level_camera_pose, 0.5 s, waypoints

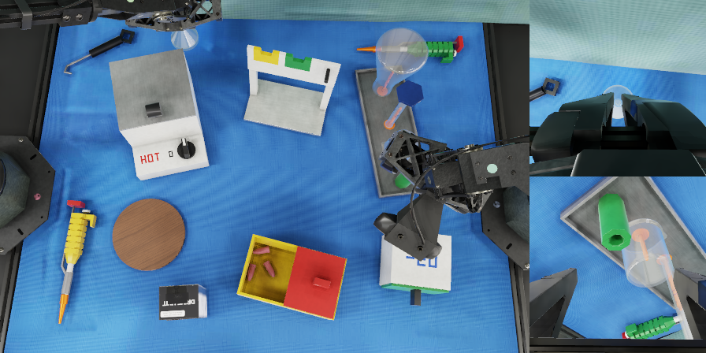R 243 709 211, 2 96 27, -86 -12 50, 67. L -145 725 500, -2 88 48, 100 -2 8, 7. Camera 819, 1 96 27, 100 -1 0
R561677303502596527414488550067 L464681375498588548600498508007

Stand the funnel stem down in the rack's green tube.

R565651305469588535440453565068 L484657367543579543584447513000
